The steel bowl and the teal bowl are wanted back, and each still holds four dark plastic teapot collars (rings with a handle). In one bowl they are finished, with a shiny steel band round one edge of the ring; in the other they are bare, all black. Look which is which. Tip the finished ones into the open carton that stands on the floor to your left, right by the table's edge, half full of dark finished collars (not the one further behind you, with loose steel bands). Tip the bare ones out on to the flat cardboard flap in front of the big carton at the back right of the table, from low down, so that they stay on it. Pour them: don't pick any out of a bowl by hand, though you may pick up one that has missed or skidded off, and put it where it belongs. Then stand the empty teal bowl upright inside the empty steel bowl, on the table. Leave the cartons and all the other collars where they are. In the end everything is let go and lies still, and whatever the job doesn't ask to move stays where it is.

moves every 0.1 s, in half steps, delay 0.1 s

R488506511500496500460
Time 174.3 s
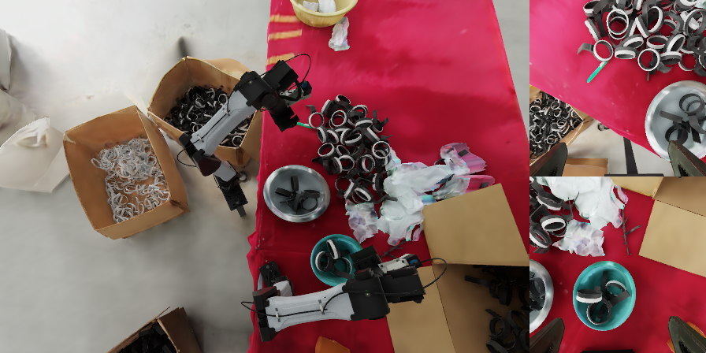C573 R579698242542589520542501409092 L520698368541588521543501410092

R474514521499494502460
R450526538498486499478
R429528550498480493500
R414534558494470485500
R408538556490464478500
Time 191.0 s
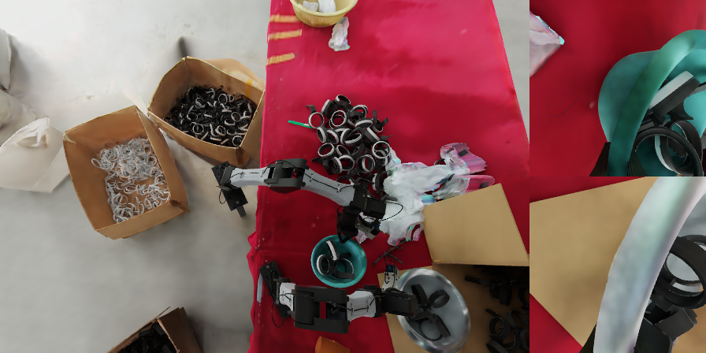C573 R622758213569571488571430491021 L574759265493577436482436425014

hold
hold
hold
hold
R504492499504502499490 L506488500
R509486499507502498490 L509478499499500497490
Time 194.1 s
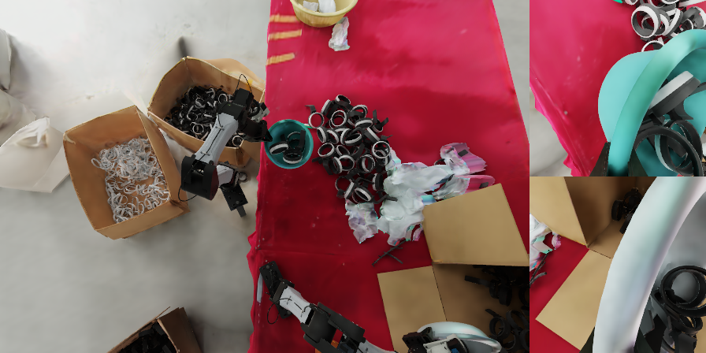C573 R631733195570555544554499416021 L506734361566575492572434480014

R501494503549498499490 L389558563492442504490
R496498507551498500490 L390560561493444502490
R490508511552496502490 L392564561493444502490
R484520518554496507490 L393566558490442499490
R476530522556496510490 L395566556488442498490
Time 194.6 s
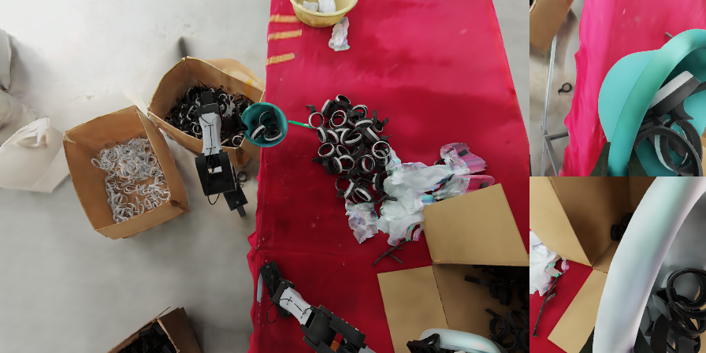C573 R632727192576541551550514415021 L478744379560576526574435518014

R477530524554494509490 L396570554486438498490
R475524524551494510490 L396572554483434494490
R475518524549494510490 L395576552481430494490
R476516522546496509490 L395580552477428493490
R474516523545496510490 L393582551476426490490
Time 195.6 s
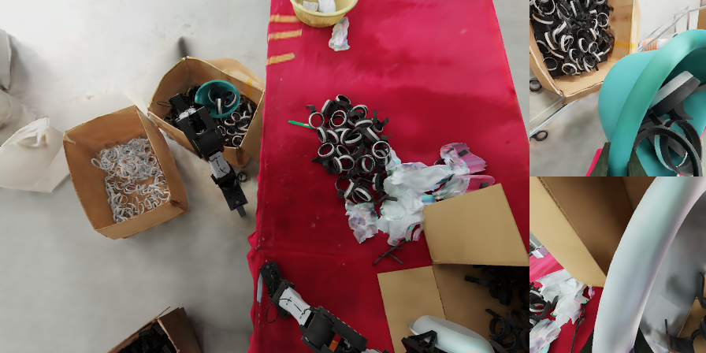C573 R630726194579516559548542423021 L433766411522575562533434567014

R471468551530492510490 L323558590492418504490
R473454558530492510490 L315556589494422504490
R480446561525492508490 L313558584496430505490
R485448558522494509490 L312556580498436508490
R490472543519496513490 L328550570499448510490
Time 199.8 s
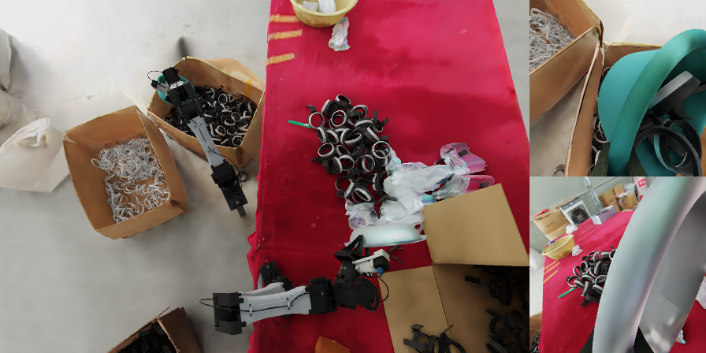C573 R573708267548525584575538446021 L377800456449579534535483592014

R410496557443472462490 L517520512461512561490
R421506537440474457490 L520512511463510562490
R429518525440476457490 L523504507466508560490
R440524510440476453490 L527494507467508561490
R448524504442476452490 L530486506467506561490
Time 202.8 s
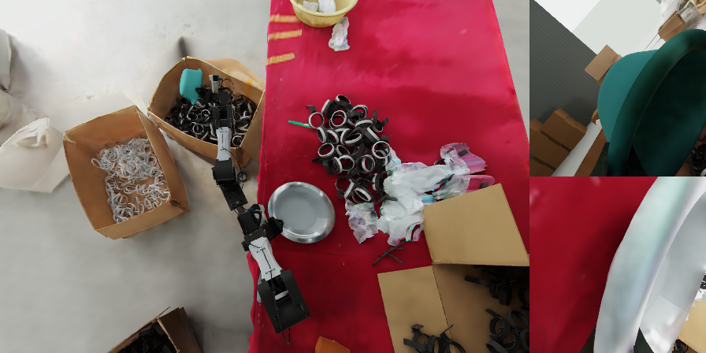C573 R517768284554574539562433542021 L408803470410488541519575563014

R508498494 L497504497
R508498496 L497502497
R507498498
R504498499
R504498499 L499494502
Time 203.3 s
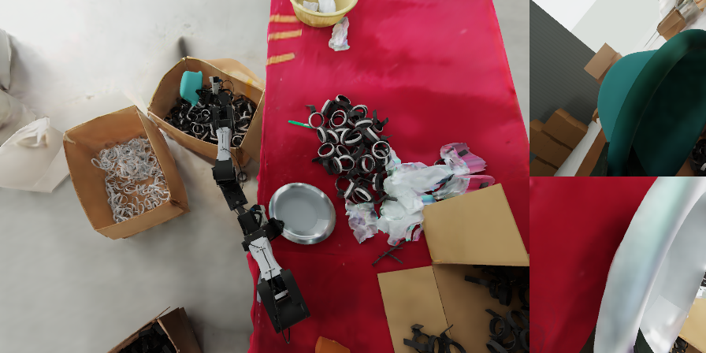C573 R517768283555574538562433541021 L408804469409489541519576562014

R504498499 L499494502
R504498501 L499494504
L499492504
L499490504
L499490504
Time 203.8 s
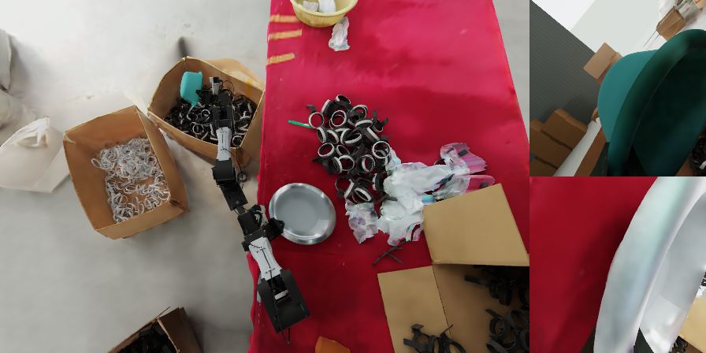C573 R517768283556574538561433541021 L408805469409489541519576562014

L499490504
L499490504
L499492504
L499492504
L499490504
L499492502
L499492502
L499492502
R499496502500500500538 L508478507500502500490
R501496503502500501538 L517464512
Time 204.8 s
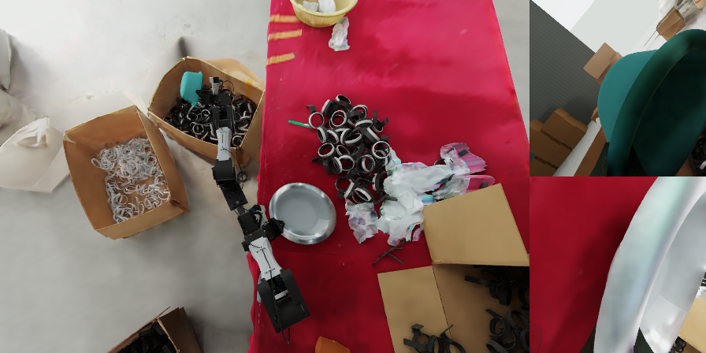C573 R518768283556573538561432541026 L408805469409490541519576562014

R497490503501500503528 L534434519500504500490
R488488504502498507500 L550402527502508501490
R475480505503496509500 L569370527503514499490
R462470507504494512500 L579354522501518496490
R452462505508496513500 L585348509502524492490
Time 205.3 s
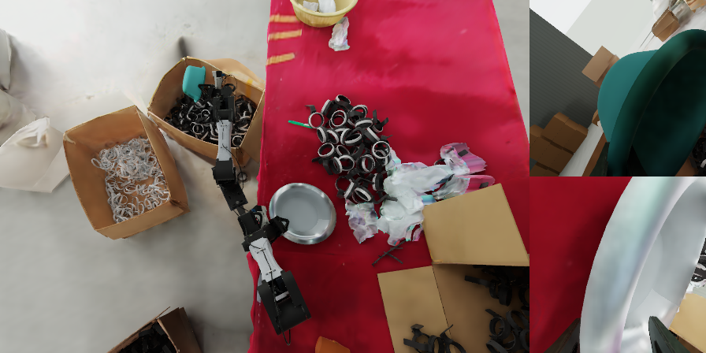C573 R519766282560571537557430543058 L415792471411492545522579558014

R445458507511498516500 L587352499502528488490
R444454503513500517500 L588364487499538485490
R444454498511502518500 L590370481500546481490
R426442495512500521500 L593378474502552475490
R406432492513500523500 L595382472502558469490
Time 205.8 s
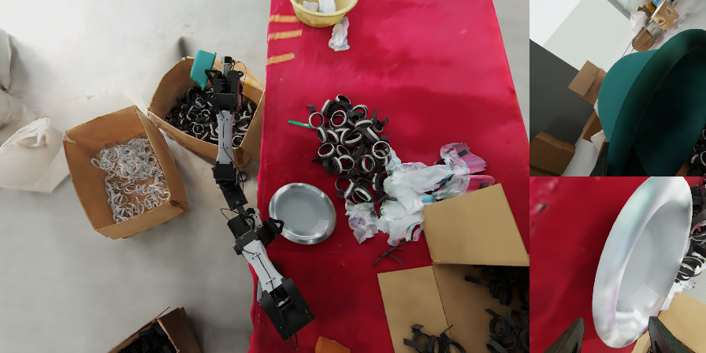C573 R513758279559570539553429547058 L431763468421502561539579547014

R397428481515502524500 L600392465499560464490
R399430469513506525500 L605400461498562460490
R426450461510516522500 L608414451495562456490
R448466460506524519500 L612428446490560455490
R471486465503526518500 L613444436486558453490
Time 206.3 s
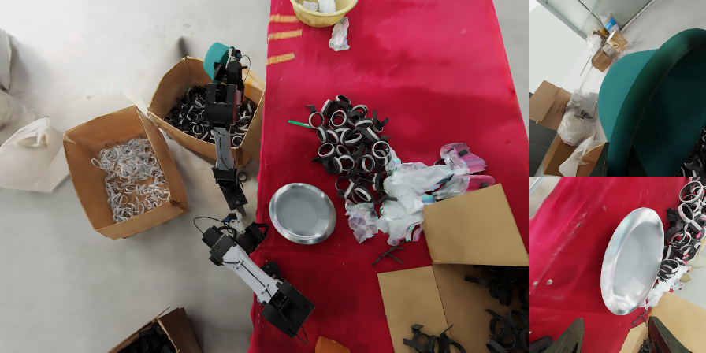C573 R499742274557569545550428547058 L448741458449524583568570521014

R481498473500524519500 L613452430482554452490
R485506480498518518500 L613464417478550453490
R482506484497512516500 L611472410475548454490
R481506487497510516500 L613482400471544453490
R481506487496508513500 L611488391467542453490
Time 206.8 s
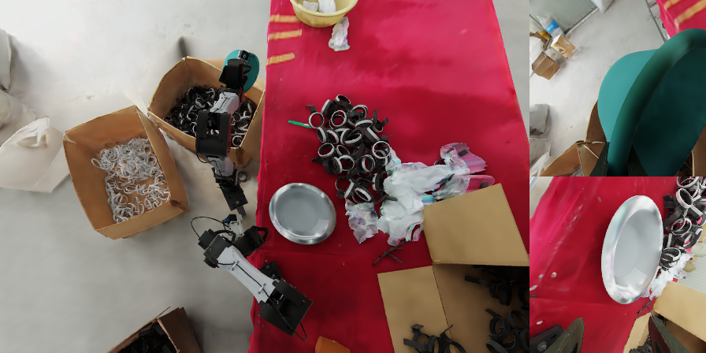C573 R499741271560569542555427541058 L466731440485550585586549487014

R481506487496506513500 L613494381462538454490
R480506489496506513500 L614492377461536453490
R484506491494506511500 L613488373461532453490
R490506492496504507500 L614480371459528451490
R496504494 L611474366457524452490
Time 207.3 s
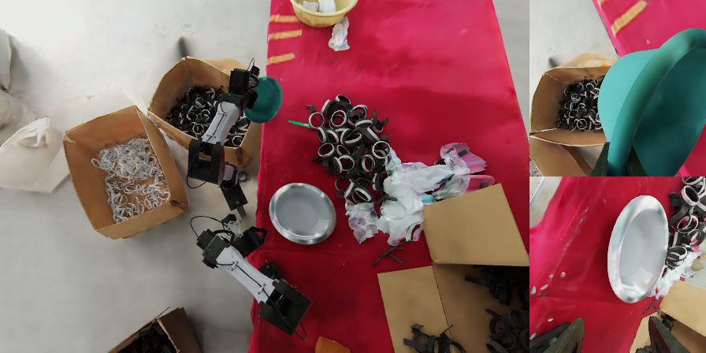C573 R497741270557571540559430540058 L483732414514573567589521459014

L610472361454522453490
L607478354449520456490
L603484346446518459490
L595488339440514464490
L590492334437512469490
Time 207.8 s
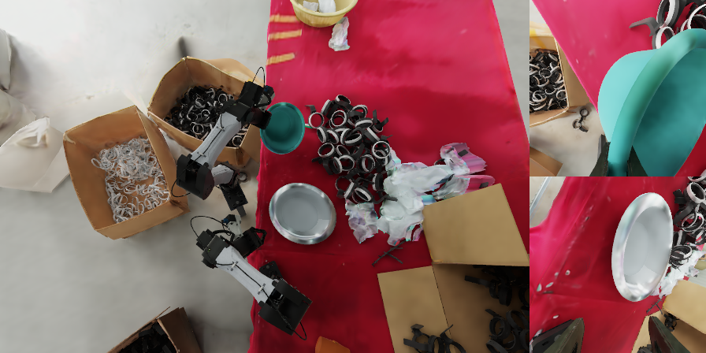C573 R496742269557573538561432540058 L503731379542585532581481445014

L581496329436510477490
L574502324436510483490
L560510324439506493490
L546522326441504502490
L536534337449498509490
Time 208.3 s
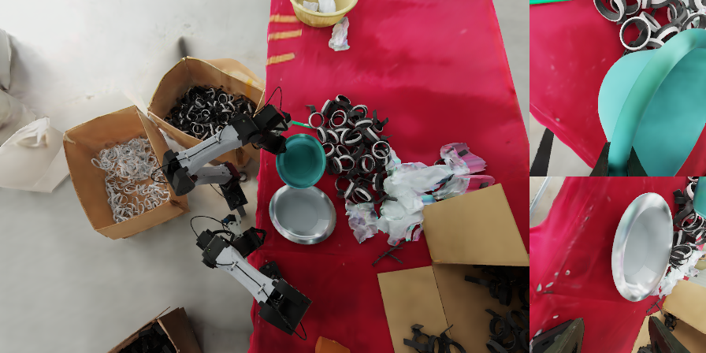C573 R496742269557573538561432540058 L519729344555584497569453445014

L533536349456494513490
L526536374468484515490
L525536397475478517490
L526534439484466516490
L530534468491460514490
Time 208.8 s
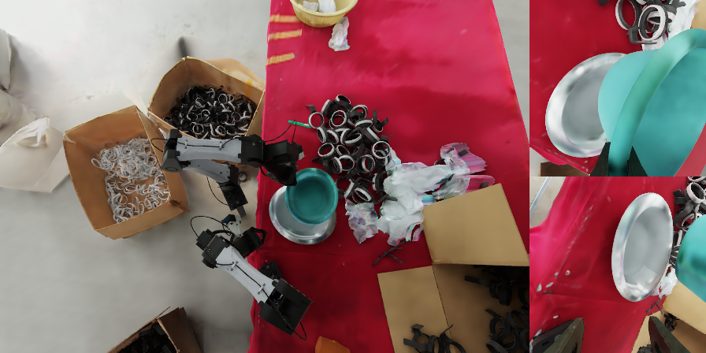C573 R496742269557573538561432540058 L527730313555580476566441454014

L519530494496466511490
L509530505501478511490
L503528509503488509490
L501526504504494508490
L499526502504498508490
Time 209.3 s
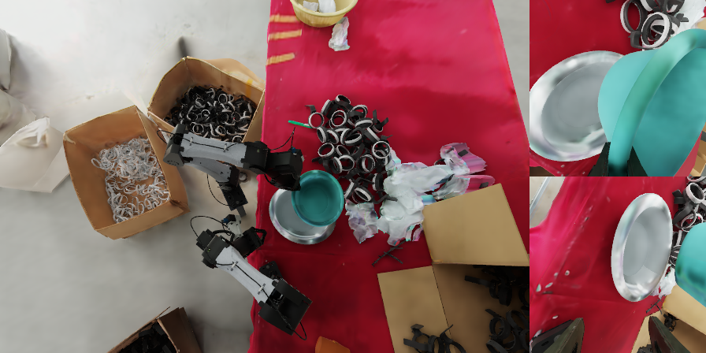C573 R496742270557573539561431540058 L530731311557580481573440467014

L500526500504500508490
L500522500504500508490
L500514500
L500506500
hold
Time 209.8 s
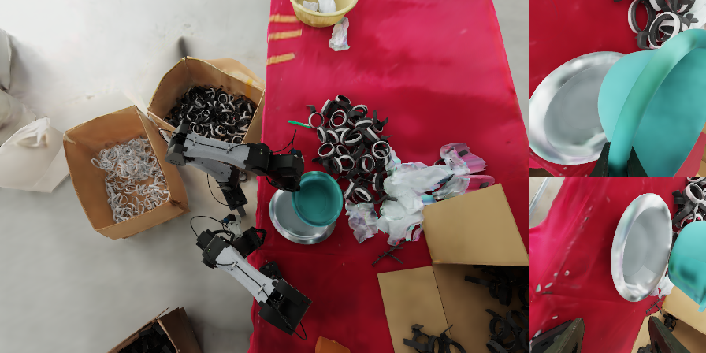C573 R496741270557573539561431540058 L530734311554582483576444467014

hold
hold
L492502491500504500490
L487504481
L473512466500508500490
L463516458500508500490
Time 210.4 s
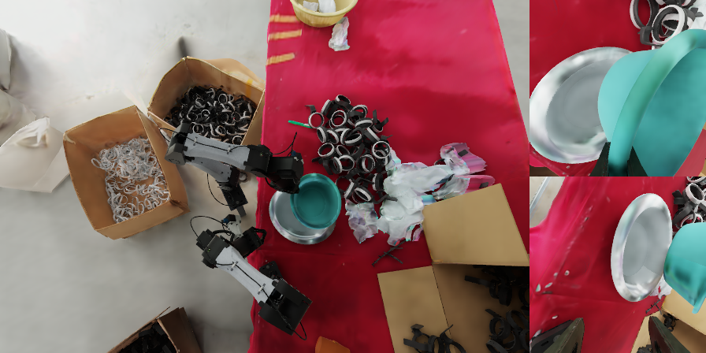C573 R496741270557573539560431540058 L529736309552583482575445464014

L462522467500500500490
L467528479500494500490
L479546499502486501490
L486558512502484501490
L493564516502486501490
